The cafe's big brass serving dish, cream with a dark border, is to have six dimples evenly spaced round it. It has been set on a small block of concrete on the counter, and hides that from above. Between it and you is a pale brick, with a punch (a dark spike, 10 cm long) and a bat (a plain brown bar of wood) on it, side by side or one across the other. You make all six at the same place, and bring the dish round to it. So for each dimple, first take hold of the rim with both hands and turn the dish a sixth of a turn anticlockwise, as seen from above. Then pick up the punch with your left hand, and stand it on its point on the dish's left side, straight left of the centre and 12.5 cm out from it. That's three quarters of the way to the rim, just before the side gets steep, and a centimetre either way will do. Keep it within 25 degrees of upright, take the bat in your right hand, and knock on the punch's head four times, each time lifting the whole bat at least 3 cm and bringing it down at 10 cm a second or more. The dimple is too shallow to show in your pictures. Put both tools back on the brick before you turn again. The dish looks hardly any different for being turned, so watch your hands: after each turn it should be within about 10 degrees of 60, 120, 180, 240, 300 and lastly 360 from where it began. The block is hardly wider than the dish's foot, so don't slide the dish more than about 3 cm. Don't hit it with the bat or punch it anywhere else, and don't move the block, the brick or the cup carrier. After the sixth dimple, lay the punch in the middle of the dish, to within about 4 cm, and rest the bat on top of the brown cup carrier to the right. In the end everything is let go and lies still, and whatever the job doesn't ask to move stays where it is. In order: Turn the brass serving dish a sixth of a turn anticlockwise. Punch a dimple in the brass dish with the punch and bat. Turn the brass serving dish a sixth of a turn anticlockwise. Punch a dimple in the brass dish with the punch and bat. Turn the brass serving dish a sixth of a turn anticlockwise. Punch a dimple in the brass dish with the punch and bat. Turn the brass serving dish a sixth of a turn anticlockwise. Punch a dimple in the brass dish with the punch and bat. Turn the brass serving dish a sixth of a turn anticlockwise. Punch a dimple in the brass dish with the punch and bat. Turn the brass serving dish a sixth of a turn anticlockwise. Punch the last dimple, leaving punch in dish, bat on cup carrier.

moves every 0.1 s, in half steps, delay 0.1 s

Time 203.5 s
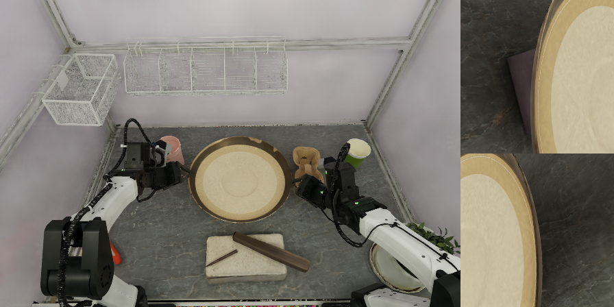C551 R552680363458561567574566487045 L465681376559564549576436491043

L500486518506498491500
L501482514506498491500
L500480510507500493500
L500482508505500493500
L500484508505502493500
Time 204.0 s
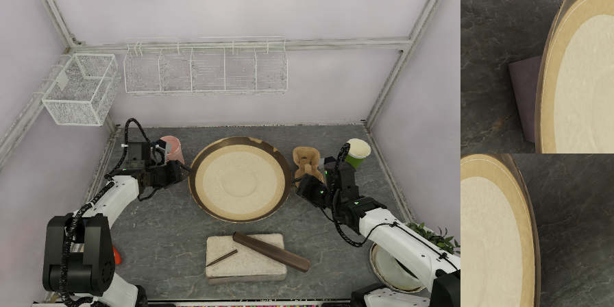C551 R552680364458561567574566487045 L464681377560563550575434493043

L502486508505502495500
L501490506
L502496502
hold
hold
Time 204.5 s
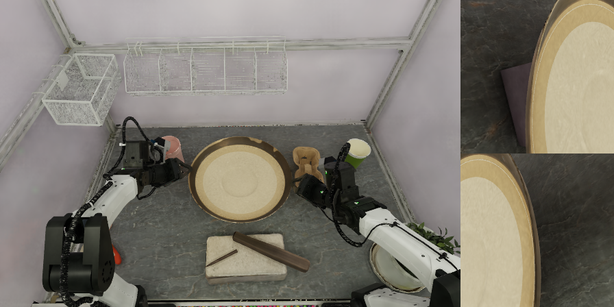C551 R552680364458561567574566487045 L465679378562560551573433490043

hold
hold
R489512516 L511516514
R478526535 L522530528
R472536544 L532540536
R470534543 L538538535
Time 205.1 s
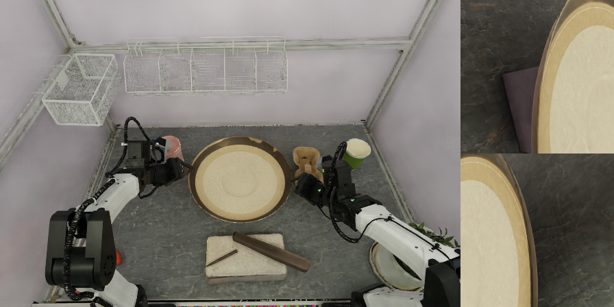C551 R551685368459563566574565484045 L466684381563560550573432491043

R470518535506498501500 L533524532
R473506530509498502500 L524512530507496503500
R480496520507498503500 L515504522507496503500
R485494509505498503500 L507500515505496503500
R488492502504498501460 L504500507503496504460
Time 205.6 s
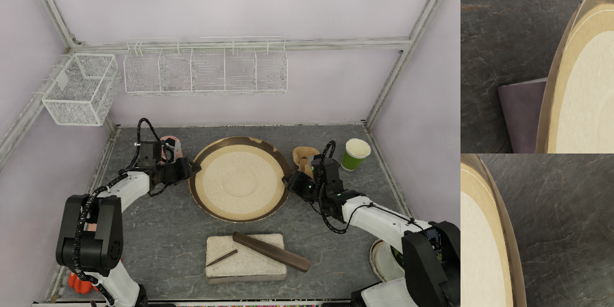C551 R548689373459562567574565485045 L471687385563559550572431491043

R489496498502498502460 L503500505501496504460
R491498496500498500477 L503502504501498504477
R502514491494502499500 L504502501503500505500
R507514493494504499500 L502500502505502507500
R507516493492508500500 L502500500505504507500
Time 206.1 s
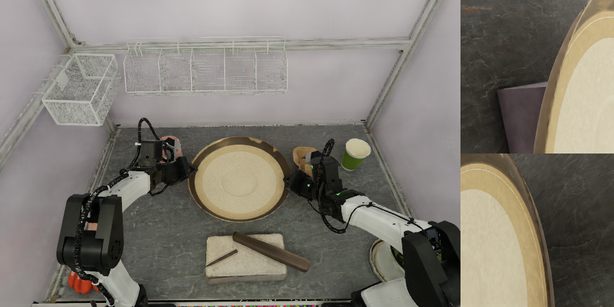C551 R546686374455558568574566492003 L471687386562560551571430495002

R507498493492508500498 L502482500507504507498
R509480492492508500498 L502464500507504507498
R509470492492508500498 L502452500507504507498
R509460494492508502498 L504442499509504504498
R505462507496500501498 L499444494513498504498
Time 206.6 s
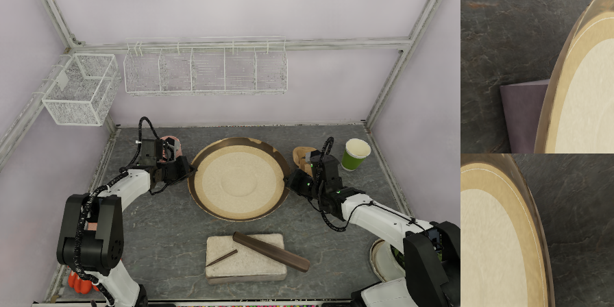C551 R546685373455560566575566490003 L470687385561562549572431498002

R503466524500494500498 L492444491517490505498
R491468545504480501498 L484446483519480504498
R484476560504470501498 L476452474520470506498
R479482567504466501498 L478460470520466506498
R477480570504466501498 L482460471522464506498
